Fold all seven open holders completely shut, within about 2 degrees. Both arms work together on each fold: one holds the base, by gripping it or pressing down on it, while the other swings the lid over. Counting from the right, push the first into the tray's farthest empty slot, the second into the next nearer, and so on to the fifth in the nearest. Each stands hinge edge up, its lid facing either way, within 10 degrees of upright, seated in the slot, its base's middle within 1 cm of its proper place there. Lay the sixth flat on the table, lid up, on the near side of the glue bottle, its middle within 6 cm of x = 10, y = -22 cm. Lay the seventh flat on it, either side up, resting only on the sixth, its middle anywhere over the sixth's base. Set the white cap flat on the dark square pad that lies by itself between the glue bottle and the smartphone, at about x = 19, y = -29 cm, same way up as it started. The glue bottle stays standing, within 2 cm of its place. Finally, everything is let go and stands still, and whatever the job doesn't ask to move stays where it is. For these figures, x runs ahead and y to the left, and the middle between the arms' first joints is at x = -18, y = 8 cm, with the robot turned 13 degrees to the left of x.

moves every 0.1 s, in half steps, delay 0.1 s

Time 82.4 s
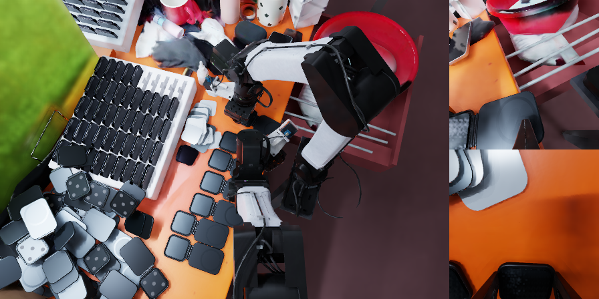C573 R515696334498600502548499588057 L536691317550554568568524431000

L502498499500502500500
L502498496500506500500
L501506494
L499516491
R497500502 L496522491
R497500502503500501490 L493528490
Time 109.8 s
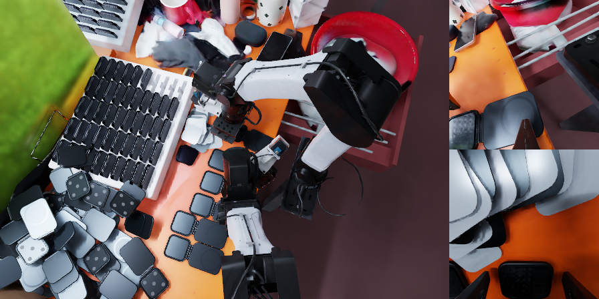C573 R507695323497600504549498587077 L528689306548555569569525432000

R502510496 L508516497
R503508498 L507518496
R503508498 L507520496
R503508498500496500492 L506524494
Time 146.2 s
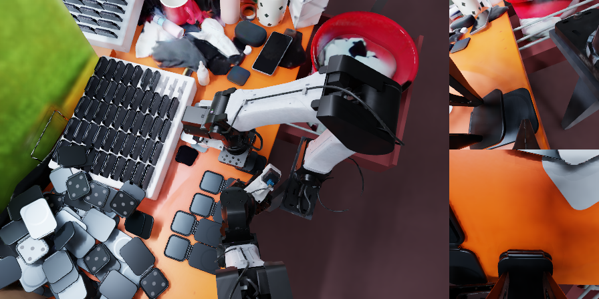C573 R514692300518598495534498594037 L523692291539549578578528444000

R525526491498498489500 L507500496491498501500
R527520490498498489500 L508494497493498500500
R527520490498500489500 L509486499497500499500
R527520490498500489500 L510482501
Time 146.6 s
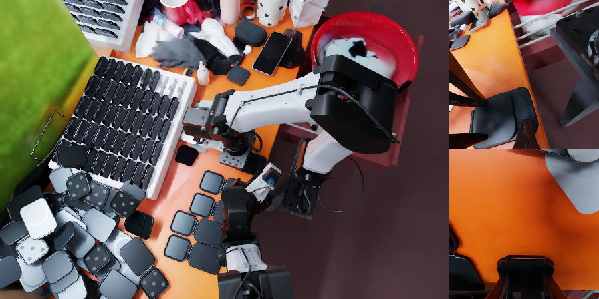C573 R514693300518598495534499594037 L523692291537551578578528444000

R528520489497500488500 L509476503504504500500
R528516489497498488500 L512472507507504500500
R530510490497498488500 L513466509509506499500
R523498492497498488500 L514460510512506500500
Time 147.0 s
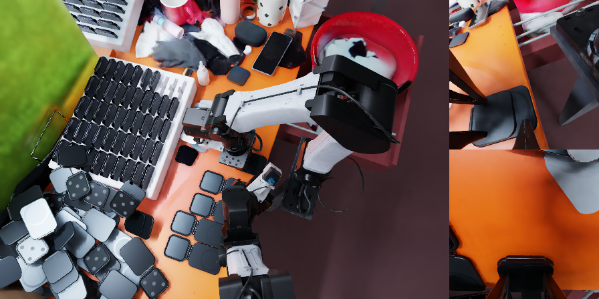C573 R514694300518598495534498594037 L523692290536553577579527445000

R517486494497498488500 L513454513514506500500
R506484498497498488540 L514446517517506501500
R495480503496498491540 L515438519522506500500
R491486504498498494524 L516436521522506500500
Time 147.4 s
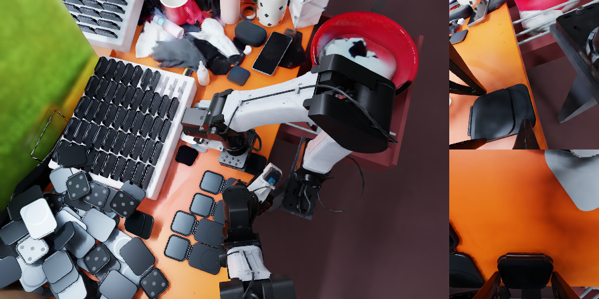C573 R514693300520598495534498594065 L523692289536554576579526444000

R498492501498498494500 L515434524523508499500
R509494499497498492500 L515434526526508500500
R511494498497500492500 L516434528526508500500
R509494499 L514432529526508500500
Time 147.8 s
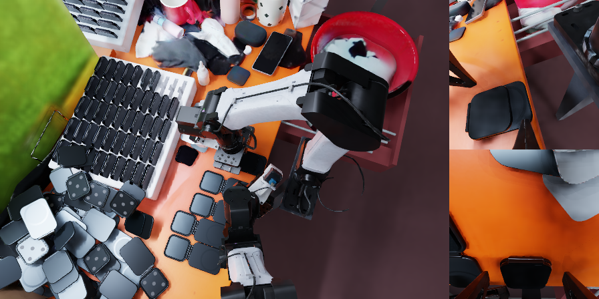C573 R512692301521598494534498594078 L523692288535556575579525444000

R508494497 L514432529526508500500
R508494497 L515432531528508499500
R508494497 L514426536531508499500
R506496498 L513428535531508499500
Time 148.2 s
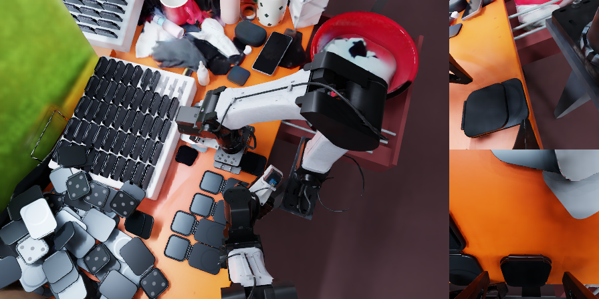C573 R513692301522597494534498594078 L524693287536557574579524443000

R504498500 L508430535531506499500
L505438533529504500500
L502452529524502501500
L501464523517502501500
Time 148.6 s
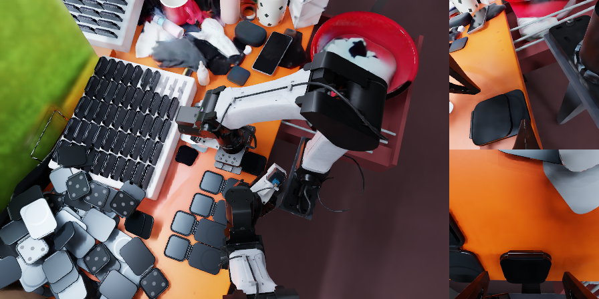C573 R513691301524597494534498594078 L525688289538552577578527443000

L498474518513500501500
L498484511508500502500
L498494504
hold
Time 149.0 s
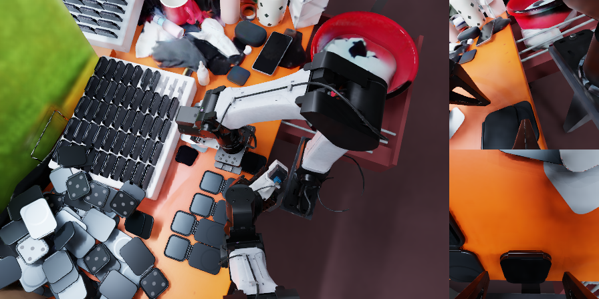C573 R513691301524597494534498594078 L525684292538547580577531445000

hold
L499504498
L499504498
L499504498
L499504498
L499504498
L499504498
L499504498
L499504498
R494512502500498504500 L490498492
R488522503503494508500 L482490483498498504500
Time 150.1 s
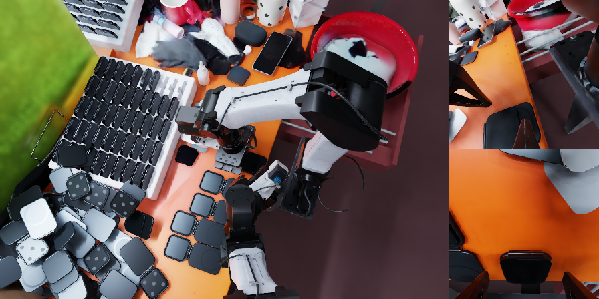C573 R513691301524597494533498594078 L525684292538546580577532445000

R492528503502496506500 L474490474497500507500
R502532499 L467498464495500508500
R511526498501500497500 L466512458490500507500
R514520496500500496500 L470520453487500506500
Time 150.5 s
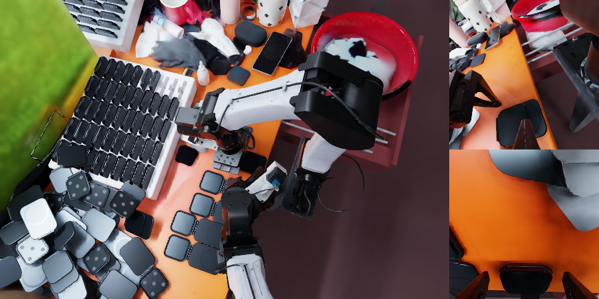C573 R512694301521598494532499595078 L522680290536546581576536446000

R512512497 L472518454487502506500
R512510497 L472516454487502506500
R512508497 L472518454487502506500
R512508497 L473520451486504504500
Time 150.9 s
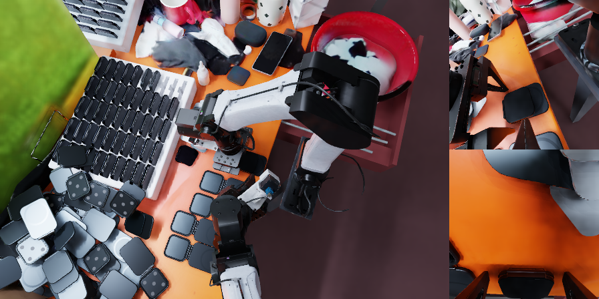C573 R512695301521598494532499595078 L516679285533550580575538446000

R512508497500500496488 L475522450485504503500
R512508497500500496488 L473522451485502503500
R512506497501500497479 L474524452484500498500
R511506495499500498485 L475524454482498495500
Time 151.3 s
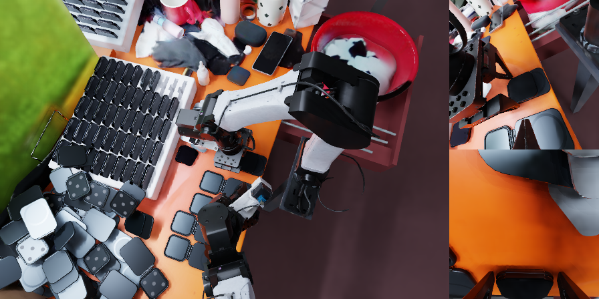C573 R512695301522597495532498595064 L511679280530554579574538445000

R511504495498500497487 L472526461480496487500
R511504495498500497490 L473524465481492481500
R513482494497500495491 L478520476482490476500
R515460493497500495491 L480510487485488474500
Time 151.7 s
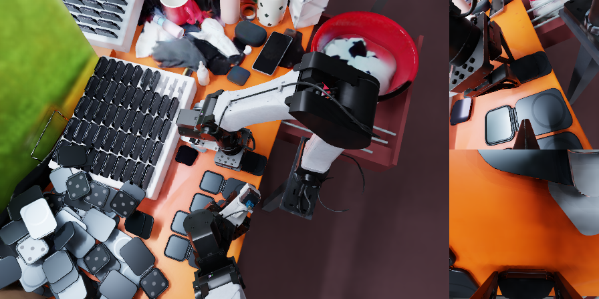C573 R512695301522597495532498595058 L505682275528559576578532446000

R502422511502498506490 L482504495488488470500
R479388530507498522490 L480504499488486470500
R436378570515490552490 L480510499487484468500
R413386597522484571490 L482514498486484467500
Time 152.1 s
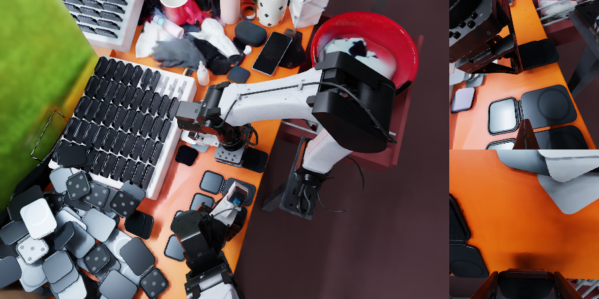C573 R510686303516599496532499595058 L501681275528559576584523451000

R407396610525482579490 L482518498484484465500
R397398614530482583490 L482518498484484465500
R389388619533484588490 L484524498487486468500
R384376623535484591490 L489530498489488472500
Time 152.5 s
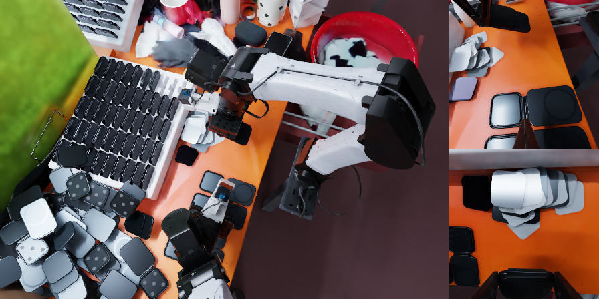C573 R500673320481598506530500595058 L498682275529559575590510458000

R383364625540486595490 L495534496491492479500
R381354629544486598490 L497530499495496484500
R385364613544488593490 L498522501498498489500
R388374596543490589490 L499522498499498491500
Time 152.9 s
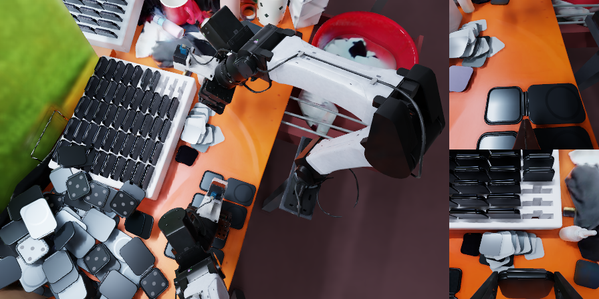C573 R487661338446582518530499595058 L497686275530560574592502461000

R405412564532492572490 L499518498500498493500
R422448538521496555490 L500518496500500493500
R440470522513498542490 L502518492497500492500
R450474515510500534490 L503518491496500491500
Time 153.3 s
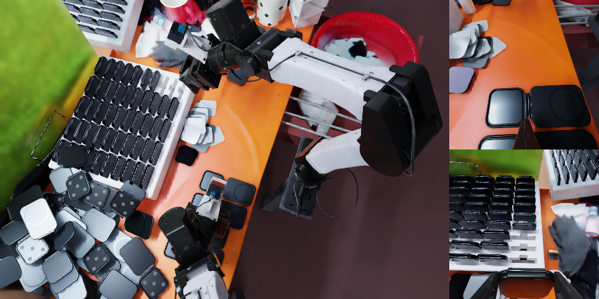C573 R477656347426562525529497596058 L496686276530559575592503461000

R463476509507498526490 L503518491496500491500
R471480502505498518490 L503518491496500491500
R478476502505498516490 L503518491496500491500
R481472503506498513490 L503514491496500493500
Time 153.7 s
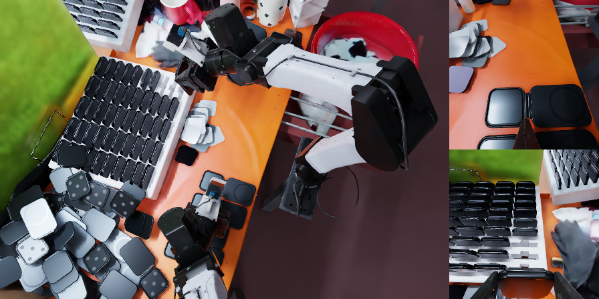C573 R474658347423558525529499596058 L496687276531559575592502461000

R483470506506498513490 L505508492
R483468506506500513490 L503502498
R483468506506500513490
R483468506507500515490
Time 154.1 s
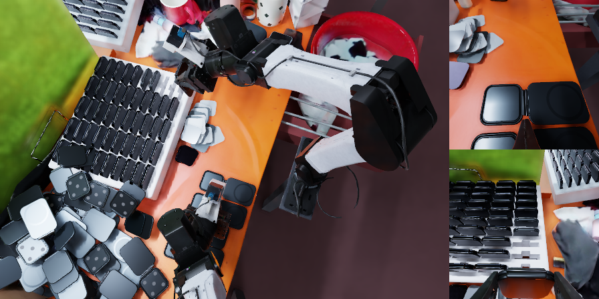C573 R474659347422558524529499596058 L497688275532559574592499461000

R484470505506498513490
R489476505507498510490
R492484503503500505490
R497488502
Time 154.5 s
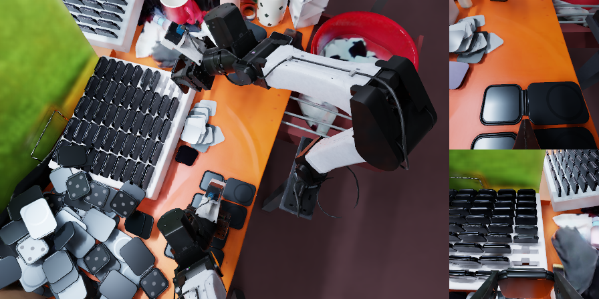C573 R472656347420554525529499596058 L497688275532559574592499461000

R498492501
R501494502
R501494502
R501494502
R501494502
R501494502
R501494502
R499494503
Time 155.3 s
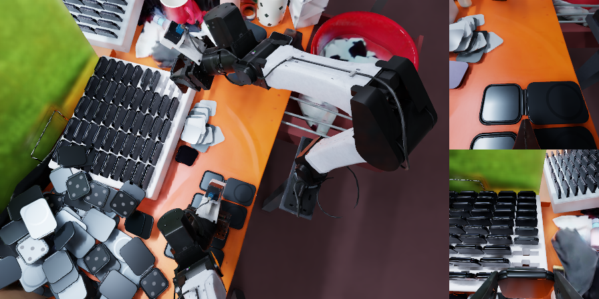C573 R472655347419554525529499596058 L497688275532559574592499461000

hold
hold
hold
R503504501
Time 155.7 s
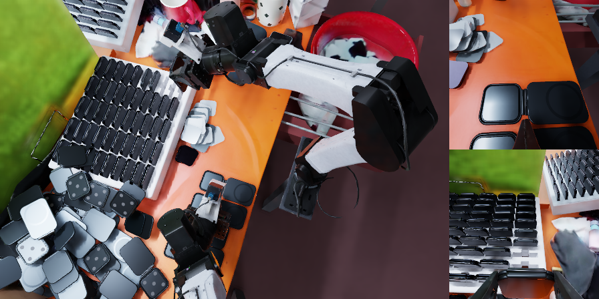C573 R471654348419553526529498596058 L497688275532559574592499461000

R502504499
hold
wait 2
R488502503502498506490 L498512501500496500500
R475504506503498512490 L497526499503492501500
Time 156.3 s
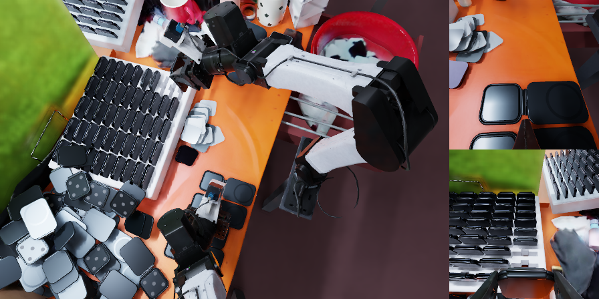C573 R471655348419553526529498596058 L497689275532559574592498461000

R458506513506498520490 L499530498503492501500
R445514514507500526490 L498528501504494502500
R440528515506500527490 L494512509505496504500
R440530515505500530490 L496514505
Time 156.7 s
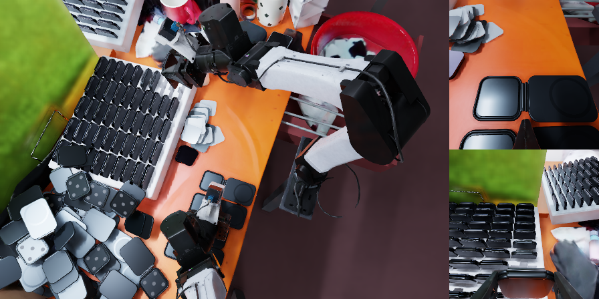C573 R465654349415545527529497596058 L497693274531559575593498464000

R456526517507500526490 L500514500
R471526514507502522490 L501514497
R485522507505500516490 L504514500
R492522503504500509490 L508514502
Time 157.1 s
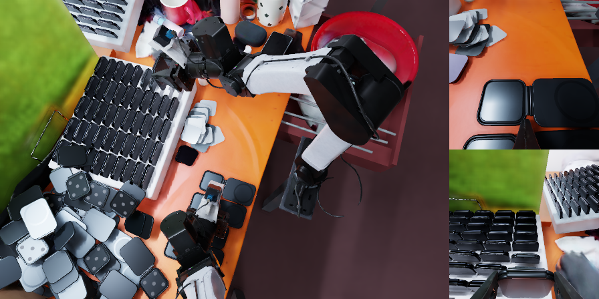C573 R459659351411536528530499596058 L496693276530557576593500464000

R497524499502500506490 L514514507
R501528497 L516512514
R502530496 L519512519
R504528495 L520512520
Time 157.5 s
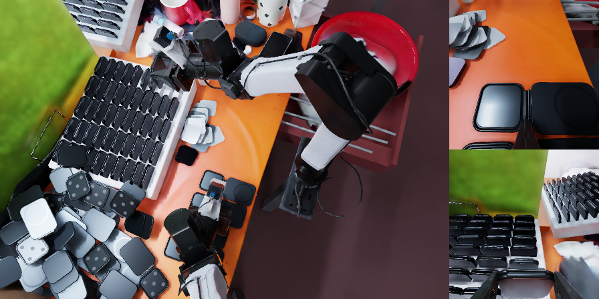C573 R458660352410532529530497595058 L497693277530557576593500464000

R504526495 L516512518
R503526493 L514512515
R503528493 L510512508
R506528494 L507512503
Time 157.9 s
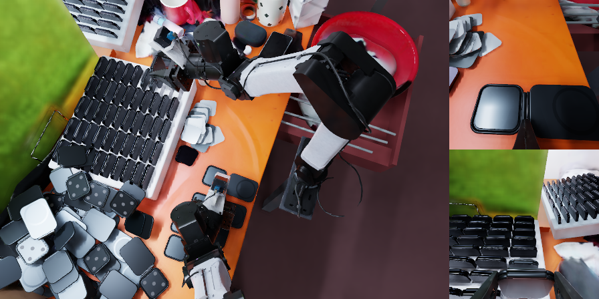C573 R458660352410531529530497595058 L500693281530557576593500464000

R504526495 L504512500
R502512496 L503512498
L503512498
L503512498
